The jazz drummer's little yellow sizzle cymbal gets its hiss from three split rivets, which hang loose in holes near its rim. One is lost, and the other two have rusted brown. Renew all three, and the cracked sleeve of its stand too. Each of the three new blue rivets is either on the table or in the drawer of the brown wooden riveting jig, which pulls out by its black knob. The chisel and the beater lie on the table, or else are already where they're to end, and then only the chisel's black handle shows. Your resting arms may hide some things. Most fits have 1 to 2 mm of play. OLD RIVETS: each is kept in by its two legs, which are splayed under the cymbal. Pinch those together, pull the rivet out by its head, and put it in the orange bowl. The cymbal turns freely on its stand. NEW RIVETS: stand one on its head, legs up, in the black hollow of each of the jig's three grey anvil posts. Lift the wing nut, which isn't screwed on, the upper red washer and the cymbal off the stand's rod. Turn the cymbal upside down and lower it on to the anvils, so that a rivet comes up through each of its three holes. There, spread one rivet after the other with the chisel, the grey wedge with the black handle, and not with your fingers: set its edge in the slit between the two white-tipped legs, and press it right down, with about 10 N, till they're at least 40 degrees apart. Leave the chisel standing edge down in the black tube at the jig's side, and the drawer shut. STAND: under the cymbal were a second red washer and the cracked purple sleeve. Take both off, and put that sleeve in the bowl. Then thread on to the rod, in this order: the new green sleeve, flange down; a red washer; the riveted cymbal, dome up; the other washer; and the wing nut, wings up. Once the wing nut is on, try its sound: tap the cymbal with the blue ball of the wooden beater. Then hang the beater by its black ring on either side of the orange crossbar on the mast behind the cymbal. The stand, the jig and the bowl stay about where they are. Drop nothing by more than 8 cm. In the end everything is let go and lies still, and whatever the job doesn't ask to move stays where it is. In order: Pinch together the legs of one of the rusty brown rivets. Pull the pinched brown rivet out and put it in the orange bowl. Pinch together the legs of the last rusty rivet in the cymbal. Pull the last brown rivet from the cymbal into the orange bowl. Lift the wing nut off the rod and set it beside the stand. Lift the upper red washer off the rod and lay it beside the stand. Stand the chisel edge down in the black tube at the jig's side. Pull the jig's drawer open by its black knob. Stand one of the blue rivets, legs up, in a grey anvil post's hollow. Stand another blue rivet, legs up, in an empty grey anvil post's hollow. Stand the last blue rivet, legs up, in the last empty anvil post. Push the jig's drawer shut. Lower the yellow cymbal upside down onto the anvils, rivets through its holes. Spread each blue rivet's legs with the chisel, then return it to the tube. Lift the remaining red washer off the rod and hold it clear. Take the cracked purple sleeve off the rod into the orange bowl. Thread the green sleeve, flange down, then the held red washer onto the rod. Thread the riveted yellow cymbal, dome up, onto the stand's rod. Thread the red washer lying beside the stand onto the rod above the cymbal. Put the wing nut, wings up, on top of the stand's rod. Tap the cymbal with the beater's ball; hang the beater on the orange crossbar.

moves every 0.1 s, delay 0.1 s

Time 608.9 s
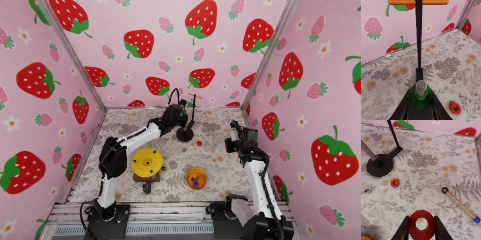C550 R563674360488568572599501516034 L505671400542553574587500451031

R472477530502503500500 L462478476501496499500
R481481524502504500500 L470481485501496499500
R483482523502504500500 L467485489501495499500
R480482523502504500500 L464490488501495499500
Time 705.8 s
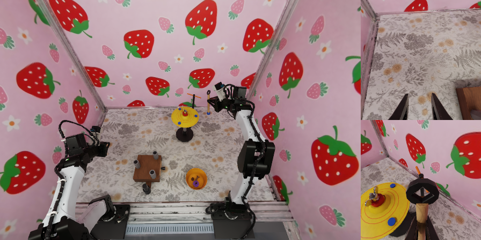C550 R540652412430534563569505573011 L398676355506567574600500492031

R498540525512486507500
R492536523512486506500
R491528519512488505500
R489517517511491504500
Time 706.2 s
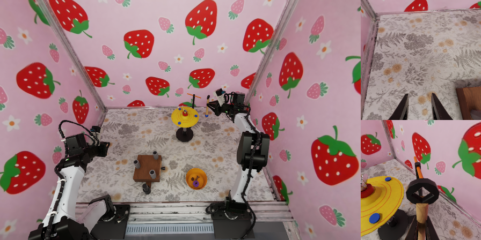C550 R540664418422525557560506580011 L398676355506567574600500492031

R487511515509493503500
R487510513506495502500
R486511512504496502500
R486510512503497502500
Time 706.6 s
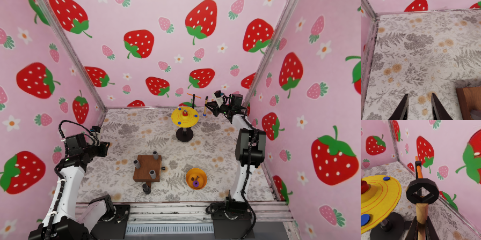C550 R538666420419520555556502583011 L398676355506567574600500492031

R488510512503497502500
R490509513503498501500
R490510513502498501500
R490508512502498501500
